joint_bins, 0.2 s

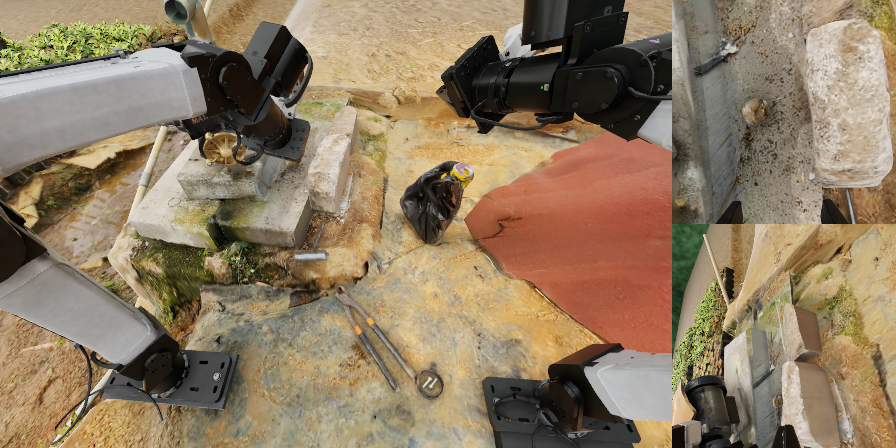R joints 26 74 72 -24 -1 61, 370 -127 314, 80 41 -43, -12 -60 -79, 0. L joints -33 91 81 -48 -19 -13, 367 138 204, 60 -1 -80, -21 -97 -14, 46. Camera -84 -8 537, 63 9 -77, 8 -100 -5

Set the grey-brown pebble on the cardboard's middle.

127 128 129 127 127 127 0 132 141 135 128 127 129 120
